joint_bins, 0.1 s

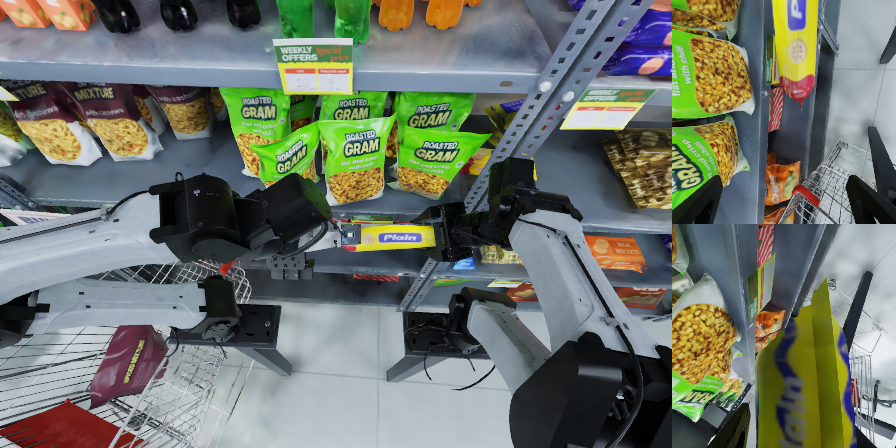R joints -9 49 31 -56 -39 66, 169 -148 107, 30 59 -75, -85 -18 -49, 54. L joints -70 48 45 -59 -22 27, 127 65 169, 50 -29 -82, -86 -5 -51, 94. Camera -139 3 651, 51 2 -86, 5 -100 0

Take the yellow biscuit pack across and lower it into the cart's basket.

135 127 127 134 129 138 116 128 130 129 128 128 128 255
